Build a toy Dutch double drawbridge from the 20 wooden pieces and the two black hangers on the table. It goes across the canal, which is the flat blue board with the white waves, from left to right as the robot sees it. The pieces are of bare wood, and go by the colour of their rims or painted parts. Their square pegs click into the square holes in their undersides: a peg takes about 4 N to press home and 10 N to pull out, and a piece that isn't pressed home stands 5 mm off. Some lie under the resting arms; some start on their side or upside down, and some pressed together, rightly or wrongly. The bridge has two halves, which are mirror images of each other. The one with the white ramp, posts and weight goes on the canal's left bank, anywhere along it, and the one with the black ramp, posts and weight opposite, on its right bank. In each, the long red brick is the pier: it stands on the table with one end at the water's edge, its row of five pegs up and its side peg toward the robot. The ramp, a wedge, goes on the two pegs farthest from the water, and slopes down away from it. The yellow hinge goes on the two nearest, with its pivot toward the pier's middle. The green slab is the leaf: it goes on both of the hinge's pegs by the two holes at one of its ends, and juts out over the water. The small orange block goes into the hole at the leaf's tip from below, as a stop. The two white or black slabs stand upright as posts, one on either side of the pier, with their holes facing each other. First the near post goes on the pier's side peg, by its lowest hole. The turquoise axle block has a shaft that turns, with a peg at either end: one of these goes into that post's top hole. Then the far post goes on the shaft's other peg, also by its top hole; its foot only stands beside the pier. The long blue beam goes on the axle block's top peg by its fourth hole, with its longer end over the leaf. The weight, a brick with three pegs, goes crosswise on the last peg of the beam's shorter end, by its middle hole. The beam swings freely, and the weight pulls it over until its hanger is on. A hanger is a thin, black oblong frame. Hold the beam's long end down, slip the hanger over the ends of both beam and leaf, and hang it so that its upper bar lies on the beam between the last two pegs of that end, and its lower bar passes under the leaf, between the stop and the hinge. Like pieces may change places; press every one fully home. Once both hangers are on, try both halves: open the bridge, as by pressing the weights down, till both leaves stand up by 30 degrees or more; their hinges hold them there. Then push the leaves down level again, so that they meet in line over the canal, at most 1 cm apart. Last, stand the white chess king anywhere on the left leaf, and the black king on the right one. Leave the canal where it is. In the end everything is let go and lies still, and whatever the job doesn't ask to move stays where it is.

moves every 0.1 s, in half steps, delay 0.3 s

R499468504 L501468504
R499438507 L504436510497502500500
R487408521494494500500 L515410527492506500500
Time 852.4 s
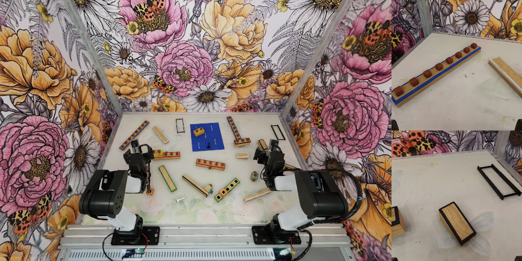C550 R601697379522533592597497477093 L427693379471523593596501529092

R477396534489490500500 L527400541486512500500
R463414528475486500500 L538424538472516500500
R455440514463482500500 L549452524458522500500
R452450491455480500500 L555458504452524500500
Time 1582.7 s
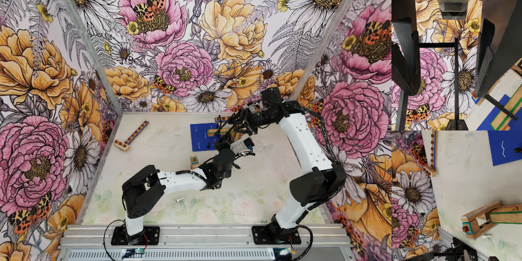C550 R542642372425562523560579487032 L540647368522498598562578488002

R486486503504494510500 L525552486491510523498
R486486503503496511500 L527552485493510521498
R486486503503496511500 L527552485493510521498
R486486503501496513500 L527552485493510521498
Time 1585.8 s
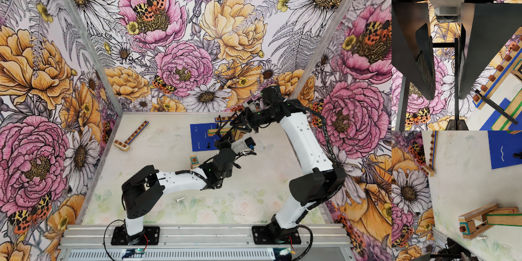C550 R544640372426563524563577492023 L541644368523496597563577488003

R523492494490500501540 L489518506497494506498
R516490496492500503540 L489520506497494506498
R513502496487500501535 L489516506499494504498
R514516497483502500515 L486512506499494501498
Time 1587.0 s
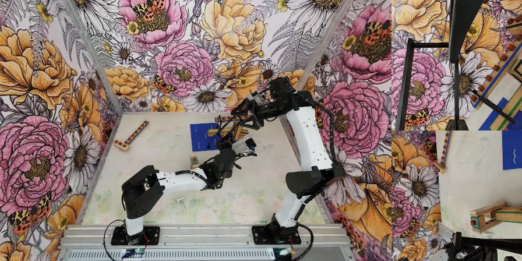C550 R545630372422559523560580498076 L542646367525497597561578486003

R518532499482506496500 L483506508501492499498
R518532499482506496500 L483506508501492499498
R518532499482506496500 L484506507501492499498
R517532497482506496500 L483506508501492499498
R517532497482506496500 L483506508501492499498
R516530499482504496500 L484506507501492499498
R516528499484504496500 L483506508501492499498
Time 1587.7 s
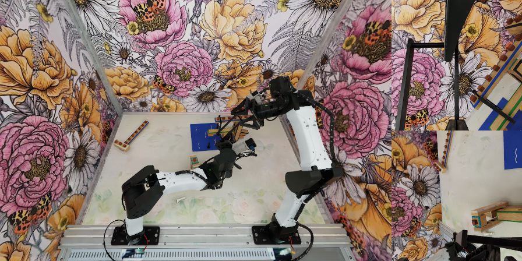C550 R544630372422559523560580498076 L542646367525498597561578486003

R516526501484504496500 L482506507501492499498
R516522501489504497500 L483506506501492499498
R516520501489504497500 L484506507501492499498
R516520501489504497500 L484506507501492499498
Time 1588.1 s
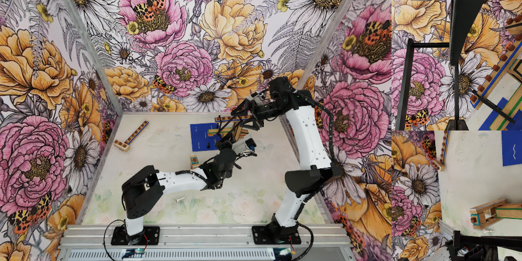C550 R545631371422560521560580495076 L542646367525498597561578486003

R516520501489506497500 L483506508501492499498
R516520501489506497500 L483506508501492499498
R516520501489506497500 L483506508501492499498
R516520501489506497500 L484506507501492499498
R516520501489506497500 L483506508501492499498
R514518500490504496500 L484506507501492499498
R510514499492504497500 L484506507501492499498
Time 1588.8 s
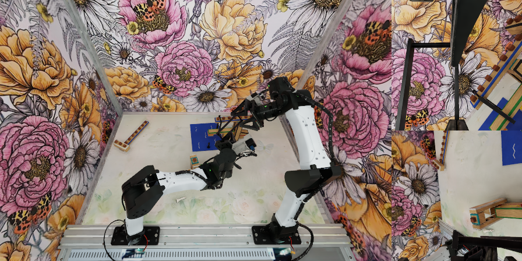C550 R545631371423560521560580495076 L542646367525498597561578486003

R506510500494502497500 L484506507501492499498
R504510501 L484506507501492499498
R504508501 L484506507501492499498
R504508501 L484506507501492499498
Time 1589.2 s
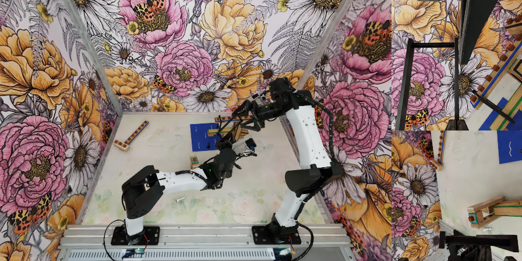C550 R546632371423560520560579492076 L542646367525498597561578486003

R504508501 L489504506
R504508501 L494504503
R504508501 L496502501
R504508501 L496502501
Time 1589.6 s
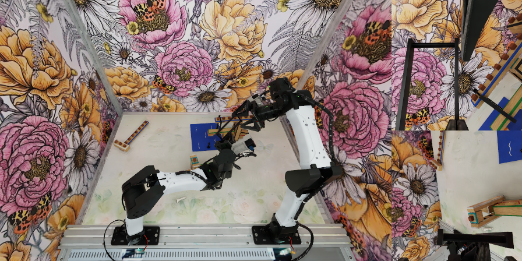C550 R546632371423561520560579492076 L541646368523497597562578488003

R503508503 L496504501
R503506503 L497504503
R503506503 L497504503
R503508500 L497504503
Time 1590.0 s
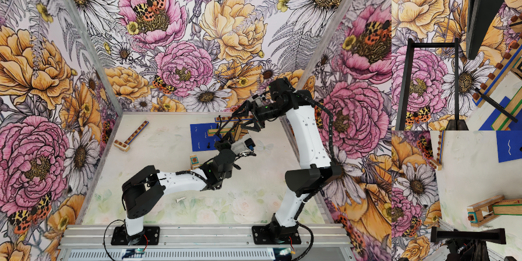C550 R546633371423561519560579491076 L540646368522496597562578489003

R503508497497502497500
R504508496
R504502496
R496508499
R487510501
R483506503506502497500
R483494503510502499500
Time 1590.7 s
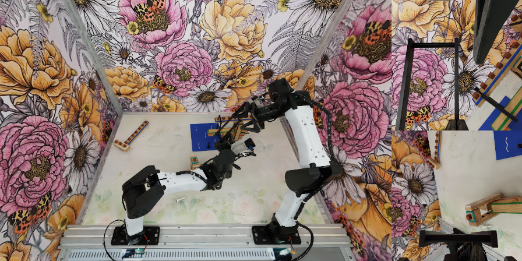C550 R546635371423562517561579488076 L540646368522496597562578489003

R479484499513502499500
R480484497514502500500
R482482496514500500500
R483482497514500500500
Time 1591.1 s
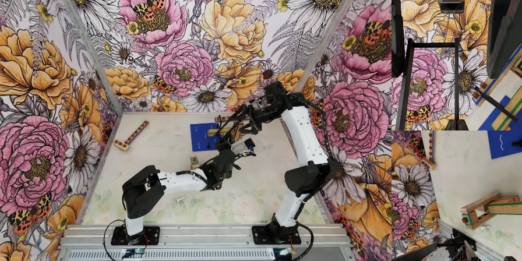C550 R545640373424563516561577485076 L540646368522497598562578489003

R482482499513500499500
R483482497511500500500
R487480496511500500500
R493478496511500500500
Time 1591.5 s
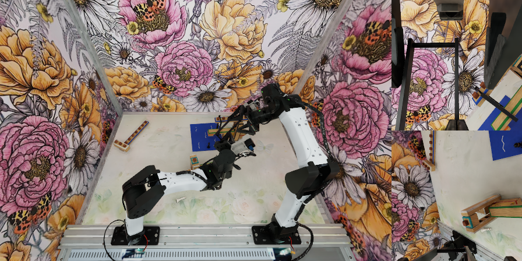C550 R543641373424563517561578485076 L540646368522497598562578489003

R494478494511500500500
R493478493511500500500
R494476491511500500500
R494476491511500500500
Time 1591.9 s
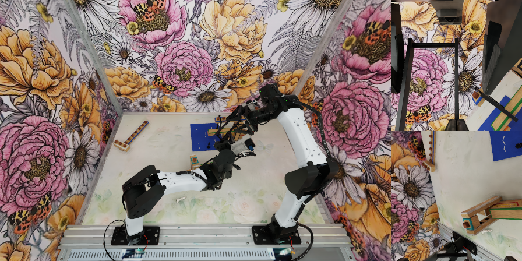C550 R542642373424563517561578485076 L540646368522497598562578489003

R494474491511500500500
R494474491511500500500
R494474491511500500500
R494474491511500500500
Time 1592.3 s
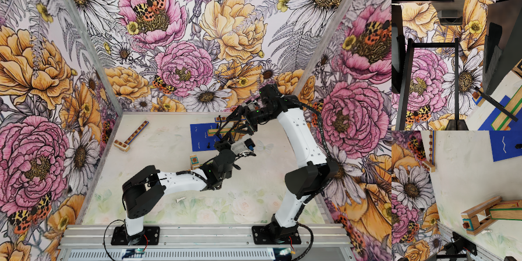C550 R542642374424563517561578485076 L540646368522497598562578489003

R494476491511500500500
R494478491508500500500
R497486494506500500500
R499494499
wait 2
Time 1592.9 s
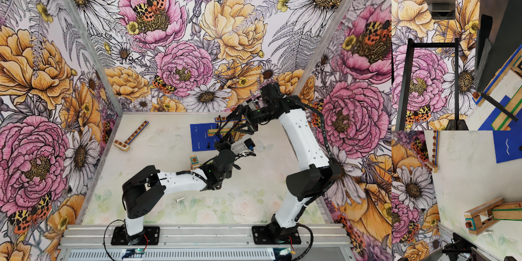C550 R542639372424562520561578488076 L540646368522497598562578489003

hold
hold
hold
R497496500
R497496500
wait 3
R497498494503502500500
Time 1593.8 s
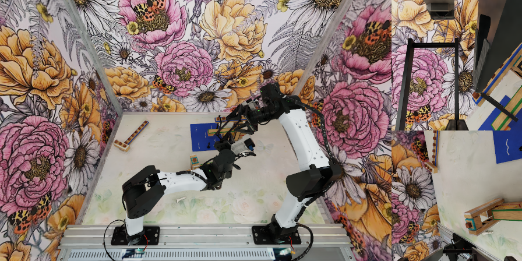C550 R541639373425562520561578488076 L540646368522497598562578489003

R496500490503504500500
R496500490
hold
R500502506
R500508506
R500510506
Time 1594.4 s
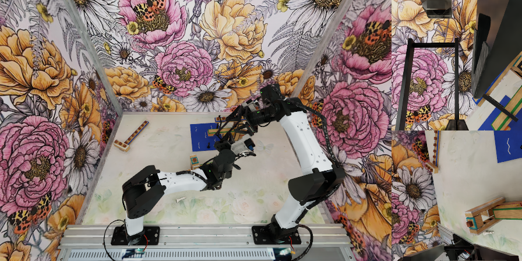C550 R541638371425562522561578489076 L540646368522497598562578489003

R500510506
R501510504
R500510503
R500510503
R500510503
R500510503
R500510503
R500510503
R500506503
R500506503
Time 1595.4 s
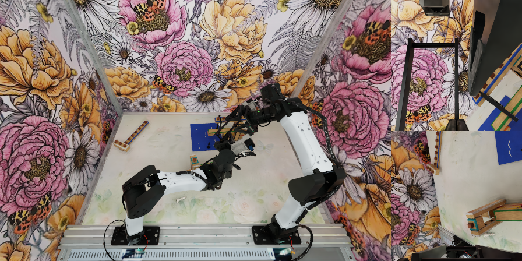C550 R541638371425562523561578489076 L540646368522497598562578489003

R500504503
R500504503
R500504503
R500504503
R500504503
R500504503
R500504503
R500504503
R500504503
R500504503
R500504503500500500460
R500504503500500500460
R500504503500500500460
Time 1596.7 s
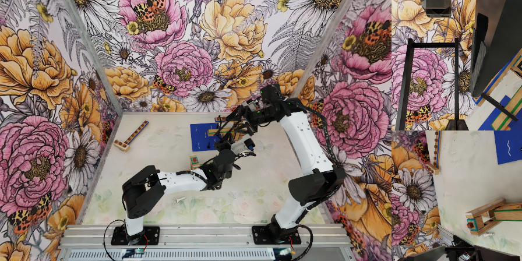C550 R541638371425562523561578489076 L540646368522497598562578489003

R499502501500500500460
R499502501500500500460
R499502501500500500460
hold
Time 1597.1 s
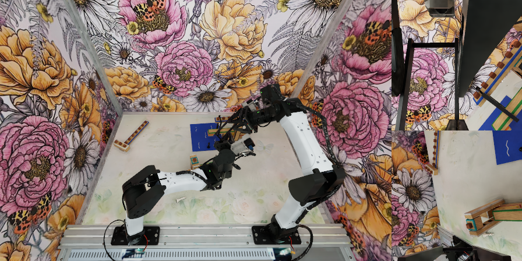C550 R541639371425562523561578488047 L540646368521496598562577489003

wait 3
L501500499499502501525
L501500499499502501525
L503500497499502501518
hold
L501496499
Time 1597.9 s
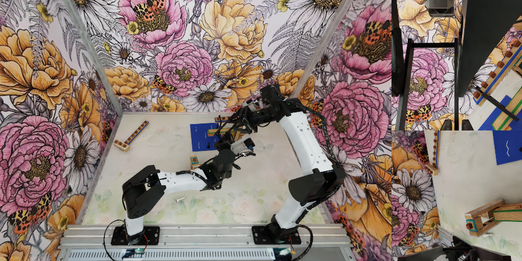C550 R541639371425562523561578488047 L540647368521497598562578489026

L501496499
L497496475
L494496458
L489494455
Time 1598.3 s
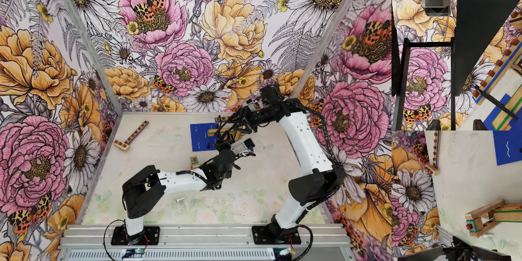C550 R541639371425562523561578488047 L540647368521497598561578489026

L486476452503498492500
R497494503 L483470455504498490500
R497492503 L482470459504498490500
R499494501 L479464467506496489500
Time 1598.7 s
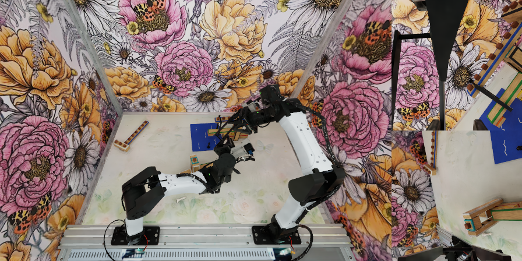C550 R541640371426563522562577487047 L540651364522499598559580487027

R497494500 L475456474506494486500
R497494500 L476454476506494486500
R497494500 L476456476504494487500
R497494500 L477458474506496489500
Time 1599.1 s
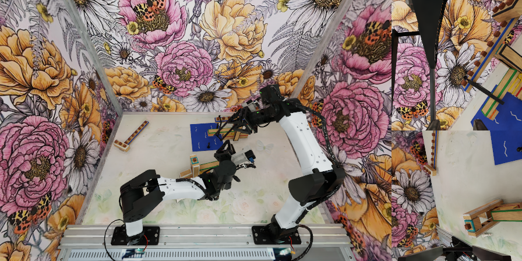C550 R541640371426563523562577487047 L540653358524500597557581486027

R497494500 L477460477506496489500
R497494500 L479462484506496489500
R497494500 L482462490504496487500
R497494500 L482460493504496487500
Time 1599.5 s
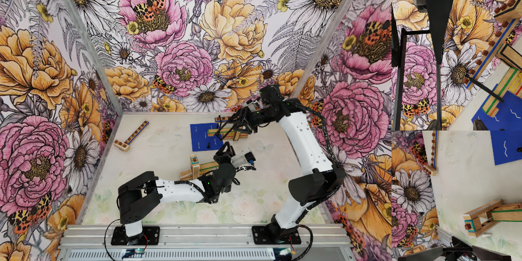C550 R541640371426563523562577488047 L539652355523499597558581487027

R497494500 L484462493503496489500
R499496499 L484462493503496489500
L484462493503496489500
L484462493503498489500
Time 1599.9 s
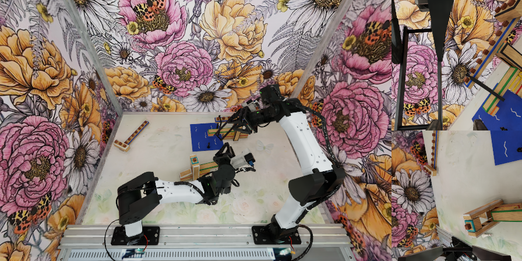C550 R541639371426563523562577488047 L539652355523499597558581488027

L484462493503498489500
L484462493503498489500
L484464493503498489500
L486464494503498489500
L486466494503496489500
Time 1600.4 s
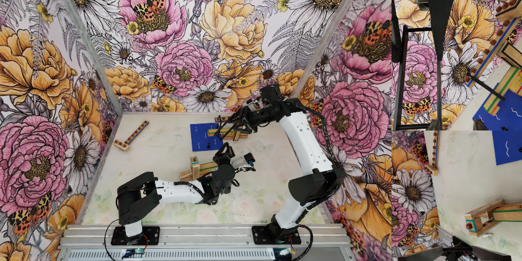C550 R541639371425562523562578488047 L538651355522499597558580488027

L486466494503498489500
L486464494503498489500
L486466494503498489500
L486464494503498489500
L486466494503498489500
L486466494503496489500
L486466494503498489500
L486464494503498489500
L486466494503498489500
L486466494503496489500
L486466494503496489500
L486466494503498489500
L487466493503498489500
R523510503506502494490 L487464493503498489500
R544520507509504489490 L486466494503496489500
R581536507517508477490 L486466494503498489500
R613540506526512469490 L486464494503498489500
R637546496530514459490 L483472520501496496500
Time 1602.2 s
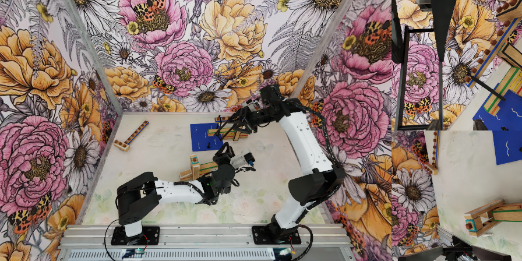C550 R542641371426563522562577488047 L538651355522499597558580488027

R643546491534512452490 L480478548500494500500
R643552482531508449490 L473490589494494508513
R639558478528506446490 L469500624490494516513
R625554475521504451490 L464518637484498518523
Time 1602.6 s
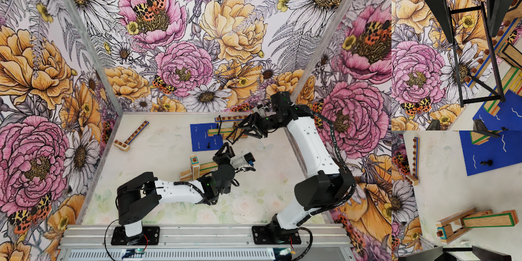C550 R560650371437571533572569489047 L537652357522499598558581488027

R610550472517502452490 L464540634480502523517
R574528483513500465490 L457556624474504523511
R542512492510498476490 L453556620472504520500
R521500499507498484490 L442552612469502514500
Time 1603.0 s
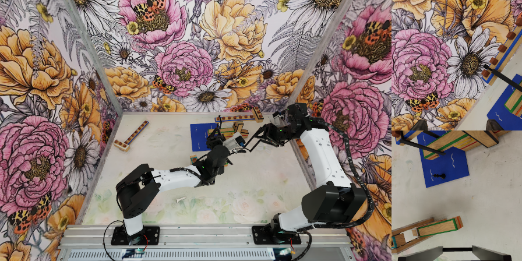C550 R579660367455579541584553491047 L528653379514506599551585488055

R516498499506500489490 L433548606467502510500
R513498496503502492490 L422552597466500506500
R513498496501504493490 L415554593466500503500
R513498496501504493490 L406558582465498501500
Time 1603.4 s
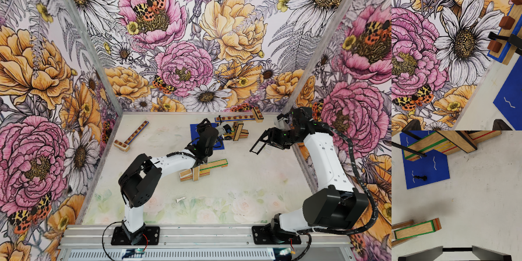C550 R583661366459581543588547495047 L516663399509523597542588476057

R511498494501504493490 L399558575463498497500
R511498494501504493490 L394554563463496494500
R511498494501504493490 L390552556463496491500
R511498494501504493490 L385550546462494487500
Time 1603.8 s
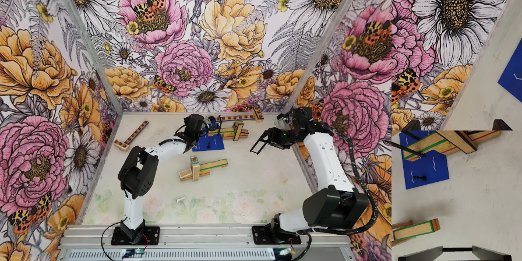C550 R583661366460581543588547495047 L497674414504540591540583462057

R511498494503504494490 L383552538462494484500
R509498494 L378552525462492482500
R507500496 L377552515462490479500
R506500500 L374548504460488474500
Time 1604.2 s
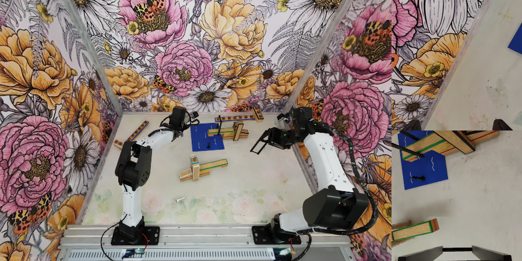C550 R583661366461581544589546494047 L475683424500557582545573449057

R506502500 L376546497460488472500
R506502500 L374542484462486467500
R506502500 L374542473462484465500
R506502500 L378540460463482460500
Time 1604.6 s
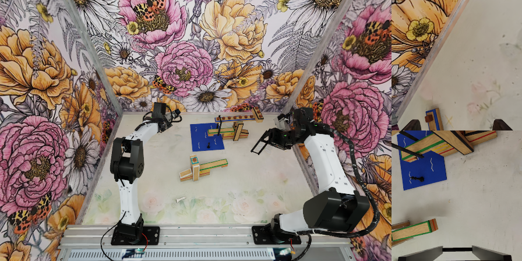C550 R583661366462581545589545495047 L451691427499572570557558441057

R506502500 L380538453463480457500
R506500500 L384532443466478452500
R504500499 L388530436468478450500
L405524433472478449500
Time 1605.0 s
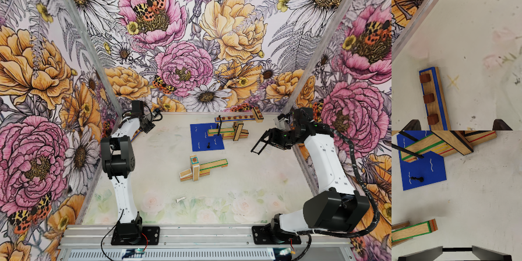C550 R584661366462581545589545494047 L426698423504583556572537441057

L422518436476480450500
L461524457482486459500
L489532477486490466500
L514524492492496477500
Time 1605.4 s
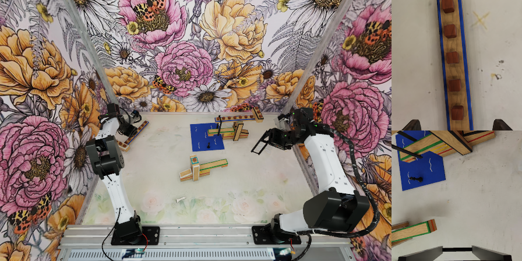C550 R584661366462581545589545494047 L403702414514587546586513451057

L525512497494502483500
L521496499497502489500
L518492501499502490500
L516492501500502492500
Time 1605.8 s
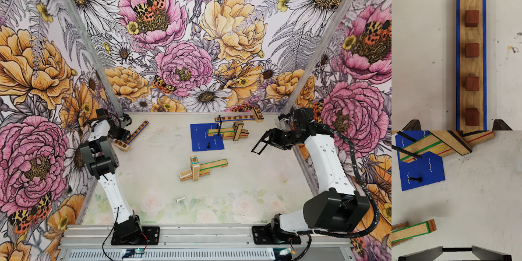C550 R584661366463581545589545494047 L399707410521588543589501455057

L516492501499502493500
L514494500499500493500
L514494500499500493500
L513494501500500494500
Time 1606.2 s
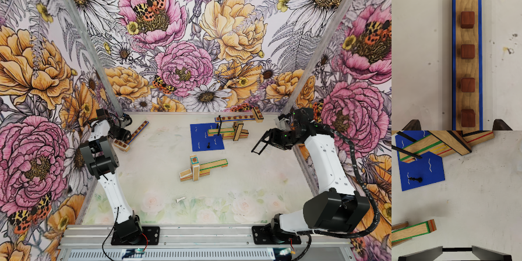C550 R584661365463581545589545494047 L400707410522588543589500455057

L513494501
L513494501500502494500
L513494501500502494500
L513494501
L513494501
L513494501
L513496501
L510496501
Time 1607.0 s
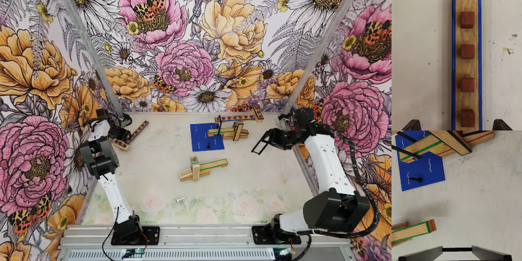C550 R584661365463581545589545494047 L400707410522588543589499455057

L507496501
L506498500
hold
hold
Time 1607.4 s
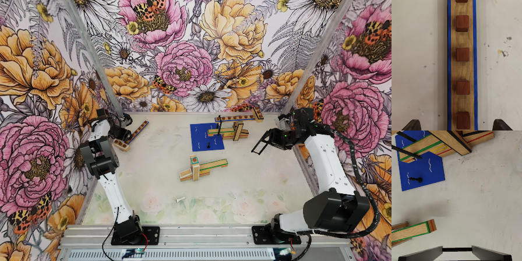C550 R584661365463581545589545494047 L401707411524587543589498454057

L511514509
L520526517
L521532521501500499500
L517536523
L507532518
L501530516
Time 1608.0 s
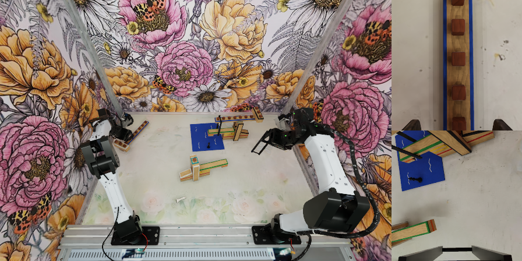C550 R584661365463581545589545494047 L404709412525587542589497454057

L500530511
L500526508
L501524507
L503522508
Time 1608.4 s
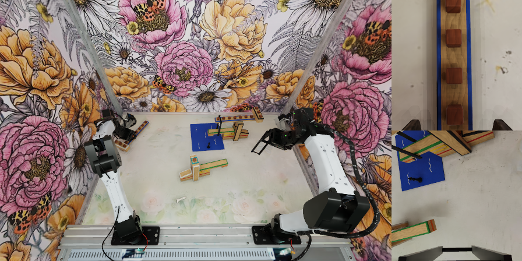C550 R584661365463581545589545494047 L405712414525587543589497454057

L503524508
L503524508
L500520506
L499514504
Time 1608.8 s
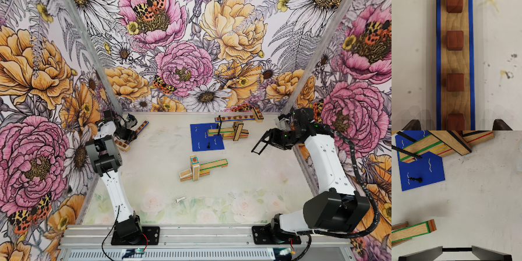C550 R584661365463581545589545494047 L406714415525587543589497454057

L496508504
L497508503
L497508503
L497508503
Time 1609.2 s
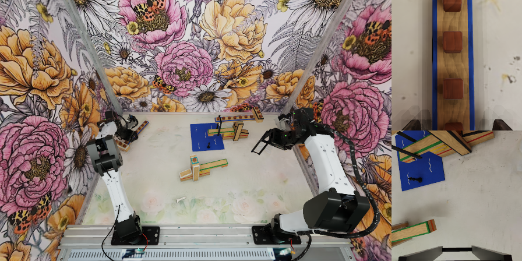C550 R584661365463581545589545494047 L406715416526587543589497454057

L497508503
L497508503
L497508503
L497508503
L497508503
L496508501
L497508500
L499506499
L499506499
L497506497
